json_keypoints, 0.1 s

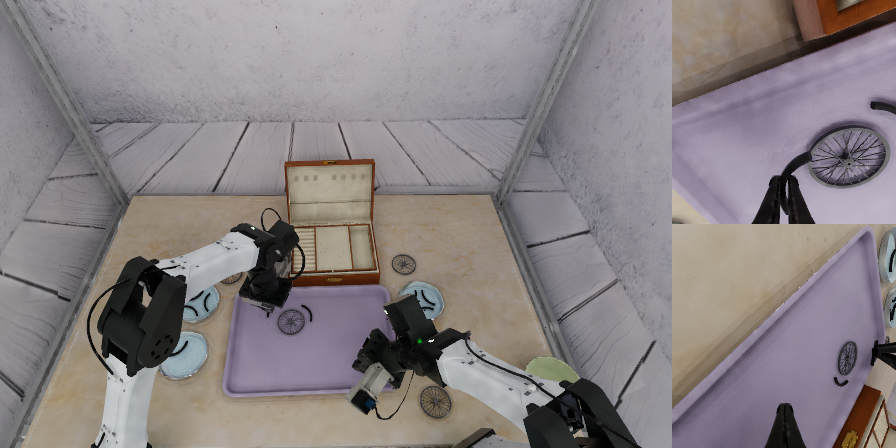R 200 -108 64, 16 62 -77, 45 64 62, 0. L 346 89 41, 0 0 -100, -31 -95 0, 7. Camera -120 -51 869, 66 -2 -75, -1 -100 1
{"right": {"points": [180.1, -182.2, 155.6, 195.3, -114.0, 57.6, 204.3, -101.1, 70.0]}, "left": {"points": [345.8, 89.2, 160.8, 342.2, 76.5, 40.7, 350.5, 102.1, 40.8]}}

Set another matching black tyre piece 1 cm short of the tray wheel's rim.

{"right": {"points": [180.1, -182.2, 155.7, 195.3, -114.0, 57.6, 204.3, -101.1, 70.0]}, "left": {"points": [344.1, 86.6, 155.2, 340.3, 76.5, 35.2, 347.8, 98.5, 35.3]}}
